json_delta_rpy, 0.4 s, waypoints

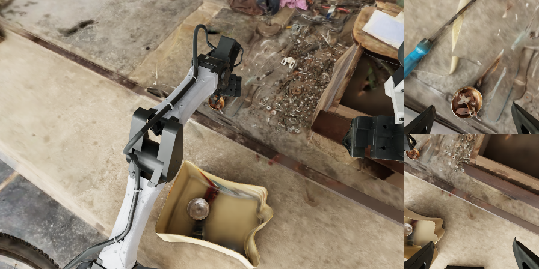R 278 -262 318, 47 2 -88, 0 -100 -2, 92. L 591 38 85, 54 -1 -84, 1 -100 2, 89. Camera 9 2 729, 53 9 -85, 12 -99 -3

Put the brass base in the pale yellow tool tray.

{"right": {"position": {"x": 0.0, "y": 0.1, "z": 0.0}}, "left": {"position": {"x": -3.5, "y": 5.6, "z": -64.7}, "rotation": {"roll": 1.5, "pitch": 4.4, "yaw": 0.3}}}
